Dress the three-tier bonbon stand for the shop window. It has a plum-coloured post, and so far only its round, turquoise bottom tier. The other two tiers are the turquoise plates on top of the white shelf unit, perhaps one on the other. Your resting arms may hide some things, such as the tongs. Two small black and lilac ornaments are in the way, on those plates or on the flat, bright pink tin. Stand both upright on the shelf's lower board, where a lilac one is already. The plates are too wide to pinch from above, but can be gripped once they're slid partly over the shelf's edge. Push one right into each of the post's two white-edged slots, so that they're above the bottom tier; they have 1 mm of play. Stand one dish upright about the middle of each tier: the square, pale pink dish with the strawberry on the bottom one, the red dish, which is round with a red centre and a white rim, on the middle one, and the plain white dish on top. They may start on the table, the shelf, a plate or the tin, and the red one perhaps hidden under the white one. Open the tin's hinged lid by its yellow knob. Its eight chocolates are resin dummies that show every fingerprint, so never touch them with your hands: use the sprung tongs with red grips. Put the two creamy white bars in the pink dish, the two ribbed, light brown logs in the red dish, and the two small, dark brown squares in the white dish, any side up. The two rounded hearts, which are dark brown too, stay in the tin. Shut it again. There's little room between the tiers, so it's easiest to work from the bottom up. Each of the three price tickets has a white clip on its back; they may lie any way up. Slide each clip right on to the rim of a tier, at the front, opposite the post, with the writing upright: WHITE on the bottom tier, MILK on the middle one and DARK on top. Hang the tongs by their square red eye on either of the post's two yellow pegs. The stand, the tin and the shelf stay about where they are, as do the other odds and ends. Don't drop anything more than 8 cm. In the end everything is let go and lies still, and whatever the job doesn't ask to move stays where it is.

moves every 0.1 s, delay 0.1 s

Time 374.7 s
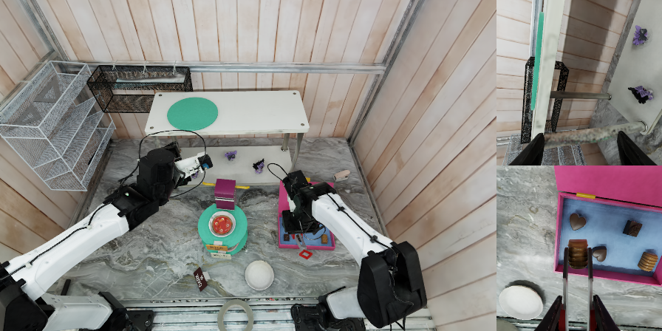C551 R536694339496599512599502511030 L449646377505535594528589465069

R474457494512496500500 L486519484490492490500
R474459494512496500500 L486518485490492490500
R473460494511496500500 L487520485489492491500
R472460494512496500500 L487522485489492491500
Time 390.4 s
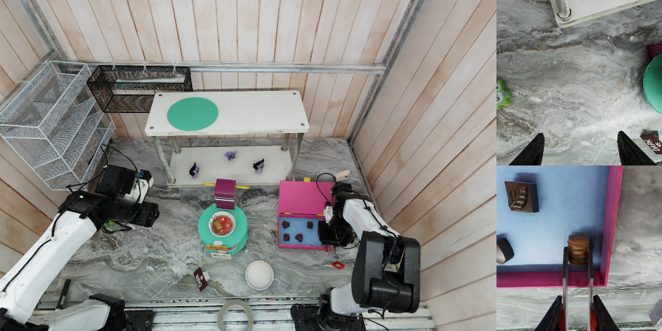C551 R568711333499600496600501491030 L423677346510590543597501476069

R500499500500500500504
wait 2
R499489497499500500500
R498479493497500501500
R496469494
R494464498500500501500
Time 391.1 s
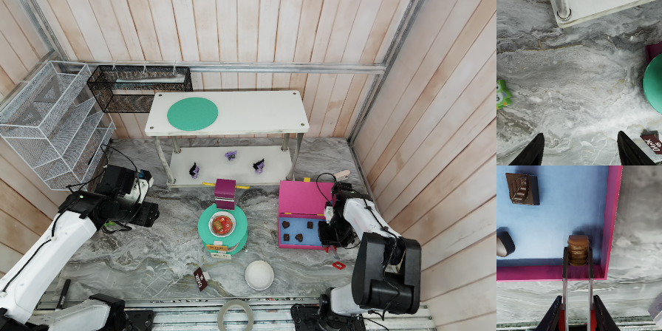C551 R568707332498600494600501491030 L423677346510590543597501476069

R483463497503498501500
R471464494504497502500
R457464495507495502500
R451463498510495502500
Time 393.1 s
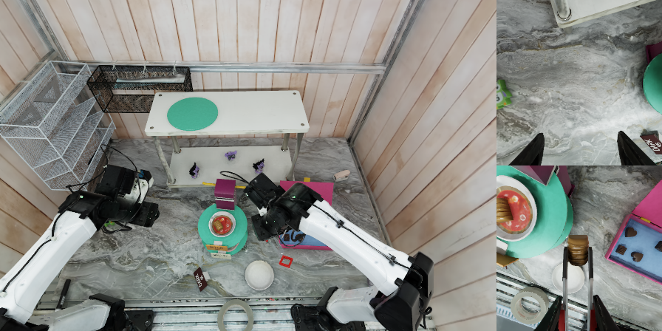C551 R511674331485596524592505538030 L423677346510590543597501476069

R454492516510494503500
R461492515509496504500
R467496515508497503500
R472498515507498502500
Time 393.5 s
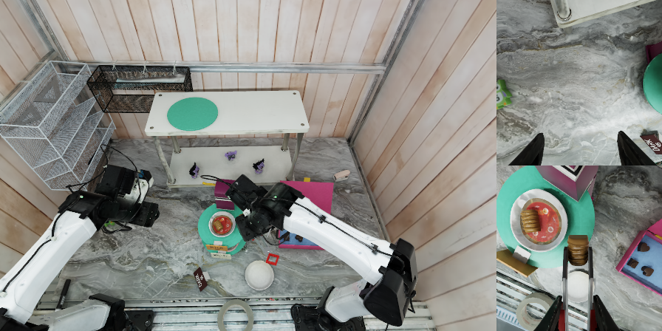C551 R501675332483595526589503546030 L423677346510590543597501476069

R470500514507497502500
R472501513506497502500
R478498512506498502500
R481497513506499502500
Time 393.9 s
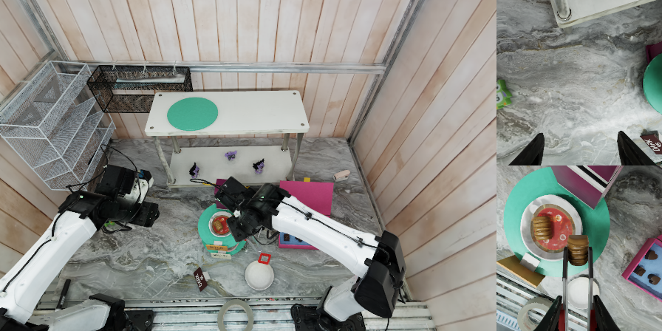C551 R496677332484595525587502549030 L423677346510590543597501476069

R483497512506499502500
R483499512506499502500
R483500511506499501500
R483501511506498501500
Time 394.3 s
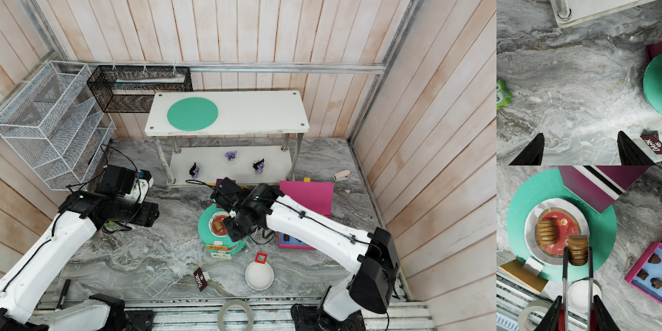C551 R494679333484596525586501550030 L423677346510590543597501476069

R483500511506498501500
R485498512506499502500
R487496512506500502500
R488494511506500503500
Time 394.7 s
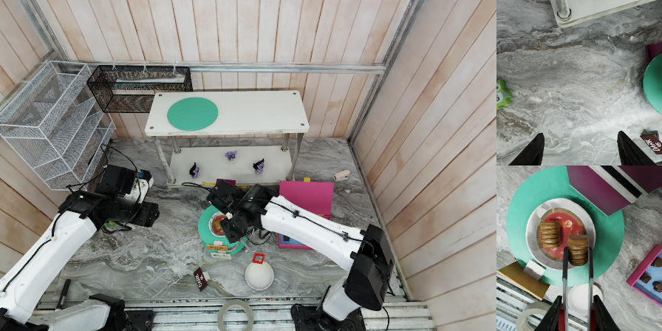C551 R492680333485596524586500552030 L423677346510590543597501476069

R489494511506500503500
R489494510505500503500
R490494510505500503500
R491495509505501502500
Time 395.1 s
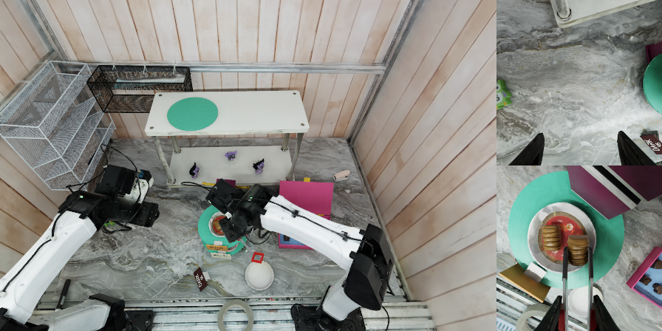C551 R491680334483595526585501552030 L423677346510590543597501476069

R494497506503501501500
R497499503
hold
hold
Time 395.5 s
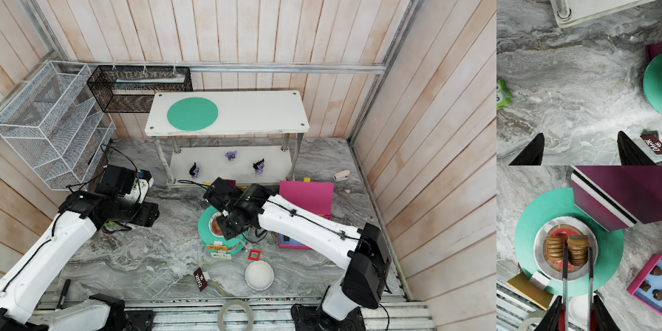C551 R489679335483594529585500552030 L423677346510590543597501476069

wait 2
R500503500
R499506500
R499508501
R500511500
R502514499
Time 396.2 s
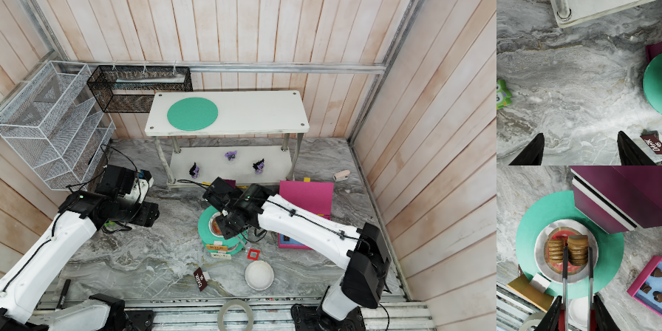C551 R488679336482594530585500552030 L423677346510590543597501476069

R505517497498500498500
R505515497497500498500
R504510498
R503508498
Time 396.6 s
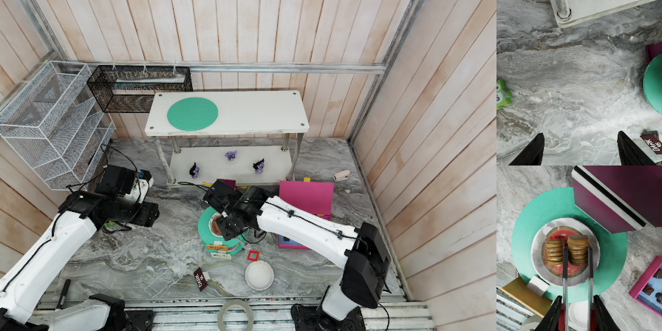C551 R488681336482594530585500552030 L423677346510590543597501476069

R503508497498500499514
R503508497498500499508
R504508497
R504507497
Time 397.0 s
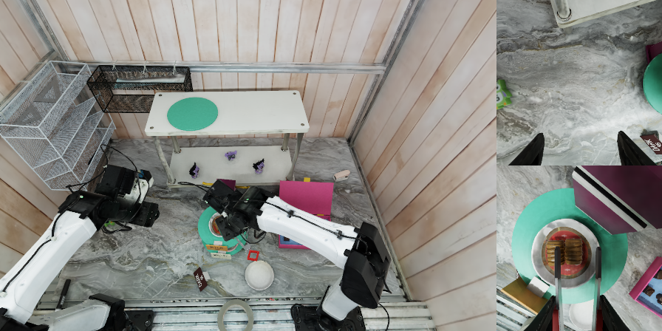C551 R489682336482594529585500552039 L423677346510590543597501476069

R502505497
R501502498
hold
hold
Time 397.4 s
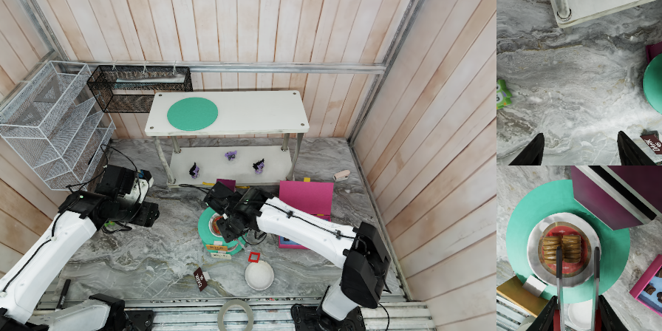C551 R489683335483594528585500552039 L423677346510590543597501476069

hold
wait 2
R504491496499501499500 L500495505504502504500
R508482493499501498500 L500491511508504509500
R514474490499503499494 L503484517513508513500
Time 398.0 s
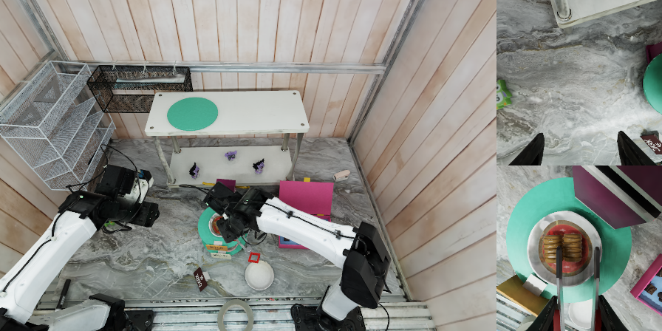C551 R490683334484595527585499552039 L423677347508589544597503476070

R518465491501505501494 L506477522517511517500
R530467492501509503488 L508473524518512518500
R540471493502511505488 L509472524518512518500
R534480496502510504488 L505479518514508514500
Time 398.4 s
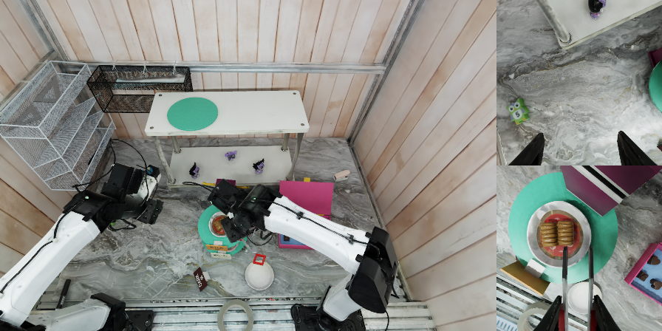C551 R496675333483594529588502547026 L427671352503583556591520465070

R537494498499509501488 L505482517513508513500
R538505501496509499488 L506482516512508513500
R537509501495508499490 L507482516512508512500
R539510503496508499494 L509480516512508512500
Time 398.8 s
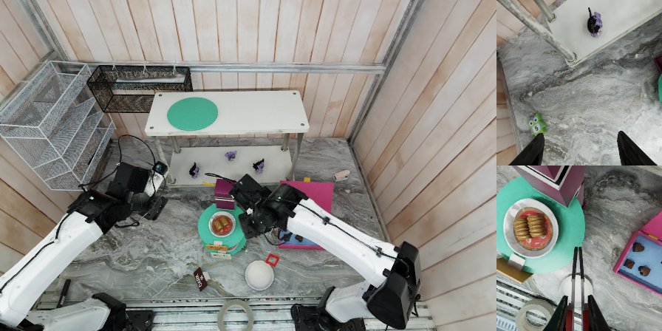C551 R508676334486595529593503535019 L429667355500577564585534460070

R536509504496506500494 L509479517513508512500
R535511505496505500494 L510478516513508512500
R535513509497506500504 L511477516513508512500
R534514509497506500500 L511477516513508512500
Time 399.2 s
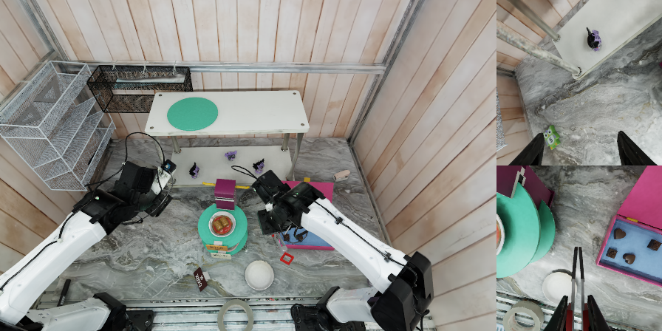C551 R521681337490596525597504524019 L433663359498571571577546456070

R532513511498506500500 L511476517514508512500
R532514512498506500500 L511477516514508512500
R532515513498506500500 L511476516514508512500
R532516513497506499500 L512476516514508512500
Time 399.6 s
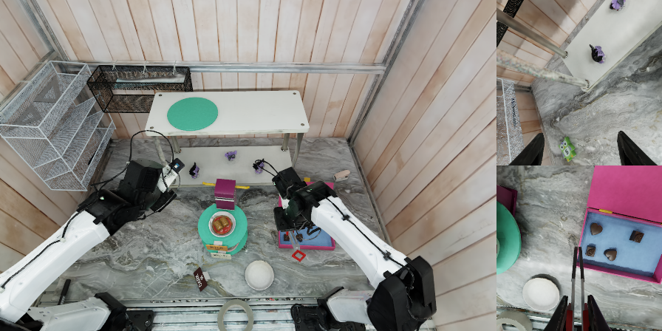C551 R534687340494597521599503512019 L436658362498563578567558455070

R532519512497507499500 L513476516513507512500
R531522512496507499500 L513475516514507512500
R532524511495508499500 L513475515514507512500
R520516508497504499500 L509479512511505508500
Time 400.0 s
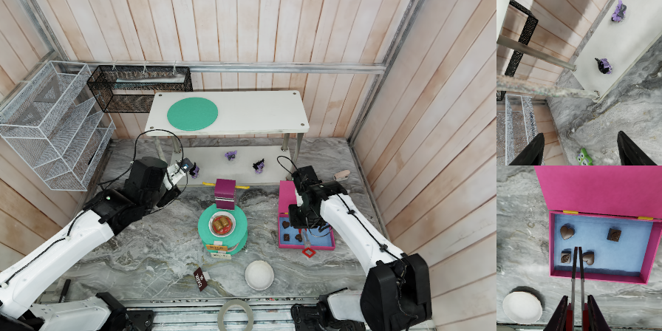C551 R546693344498599517600502499019 L440654366499555584556570455070

R520517506496505499500 L511478512512506509500
R522520504494506499500 L514476514513507511500
R521519502494506499500 L514477512513507510500
R519520499493506499500 L515474514514508511500
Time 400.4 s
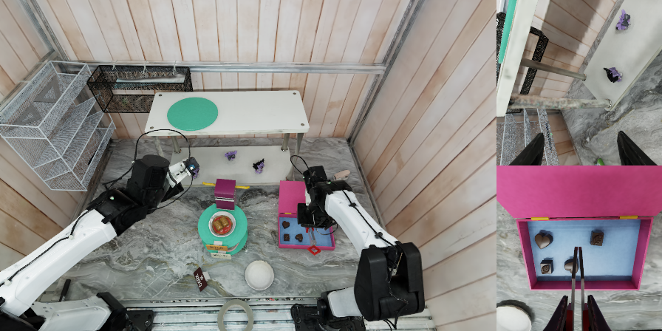C551 R553700346500599512599501489019 L443650369500547588545578458070

R514518498494505499500 L517470515516509513500
R509513498495503500500 L519469517518510515500
R506508498496501500500 L522468518519510516500
R502503498 L521467518520510517500
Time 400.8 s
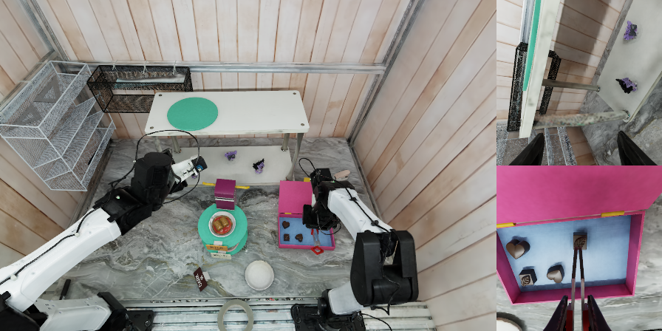C551 R557704346501600507599500484019 L448644374504536593530588464070

R499501497 L521467517520510517500
R499501497 L520469516519510516500
R499501497 L519472514518510514500
R499501497 L517476511515509512500
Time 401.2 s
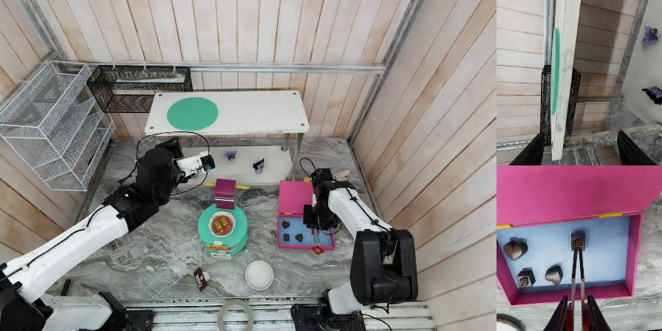C551 R557704346501600508599500484019 L453638379508523597512597477070

R499501497 L514482510513508510500
R500500498 L512486510511507509500
L512490510509506507500
L508493508507504506500
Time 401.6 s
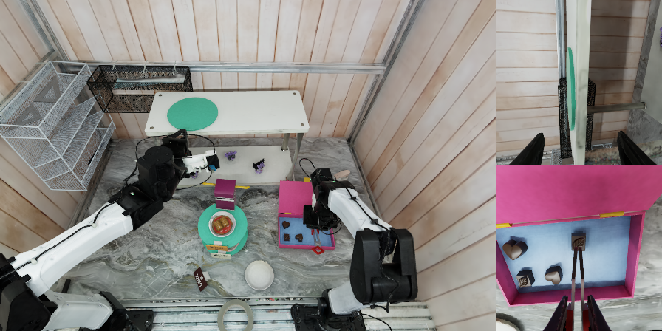C551 R557704346501600507599500485019 L456634382514515598501599485070

L505497507505503504500
L503498506504502502500
L502500507503501501500
L502501506
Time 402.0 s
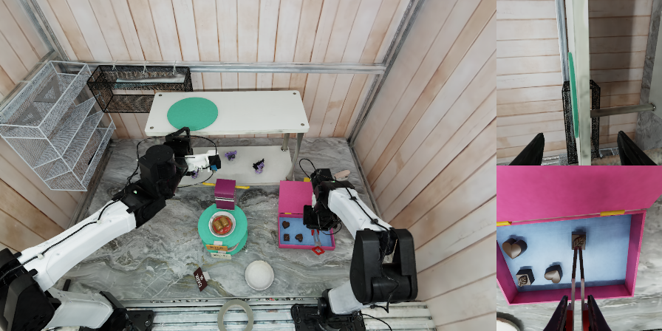C551 R557704346501600507599500486019 L457634383514513598496599487070

L503501504
L502499502
L502497501
L502498501
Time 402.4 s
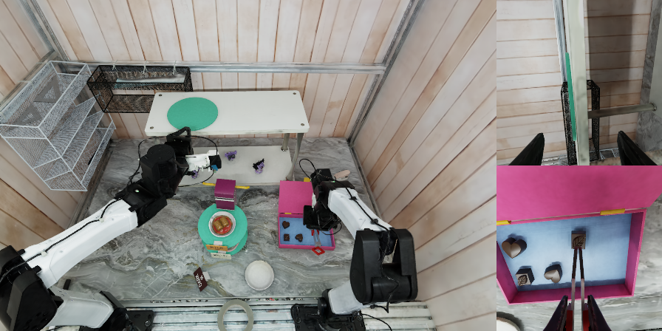C551 R557704346501600506599500486019 L457635384514513598496599487070

L502498501
hold
hold
L501503500
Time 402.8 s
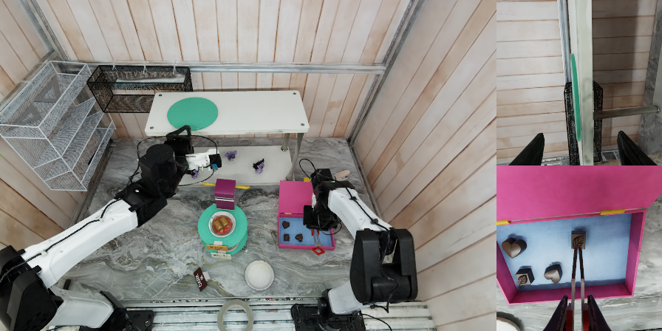C551 R557704346501600506599500486019 L458633384515511598497599490070

L500504500
L500504500
L500503500
hold
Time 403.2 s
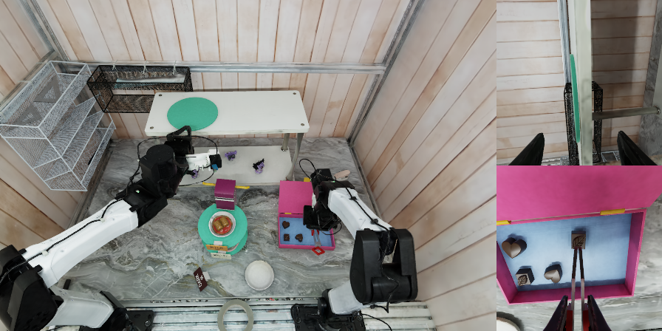C551 R557704346501600506599500486019 L458634384515511598497599489070

hold
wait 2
L501501511500501500500
L502501522501503500500
L502502534
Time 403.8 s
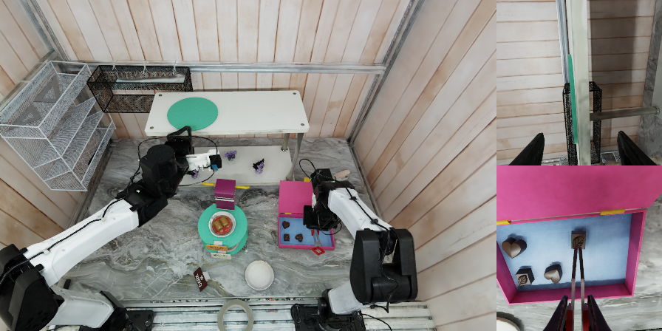C551 R557704346501600506599500486019 L457637387515513598495599488070

L503495539502503499500
L503486540504502497500
L501483539505501497500
L501487529505501497500
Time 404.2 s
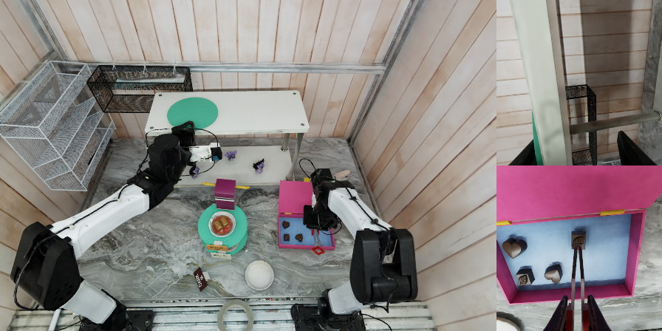C551 R557704346501600507599500486019 L457641401515515598495599486070

L501492520505500497500
L503498509505501498500
L503503504504501498500
L502515502502501499500
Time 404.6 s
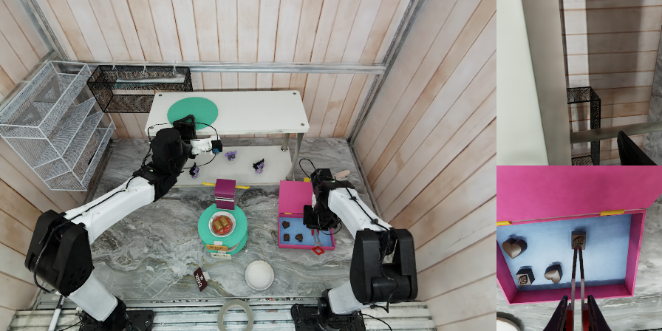C551 R557704346501600507599500486019 L457642405516511598497599489070

L501526501500500500500
L501525501
L501525501496500502500
L500525496493500503500
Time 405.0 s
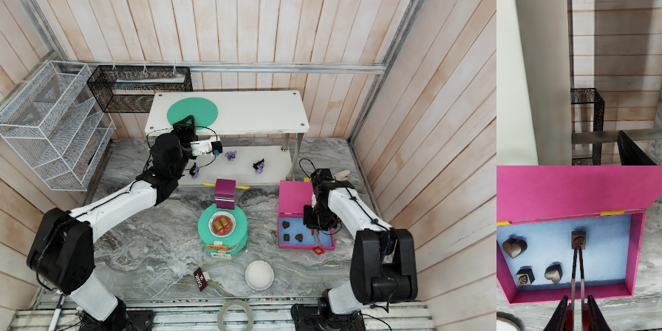C551 R557704346501600507599500486019 L457642405516504599500600496070

L500525490493499503500
L500525485492499504500
L500525480491499504500
L500525478490499504500
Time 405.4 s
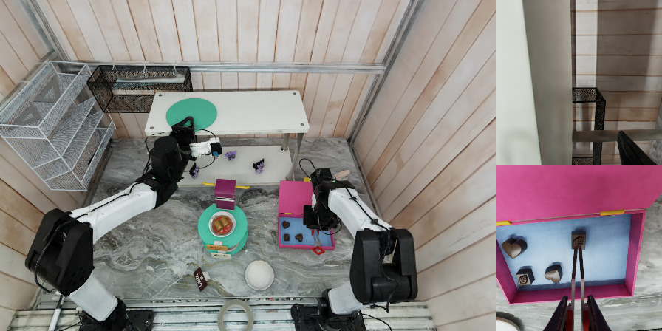C551 R557704346501600507599500486019 L456642403516502599500600498070

L502525478490499504500
L502524478490499504500
L502524478490499504500
L502524478490499504500
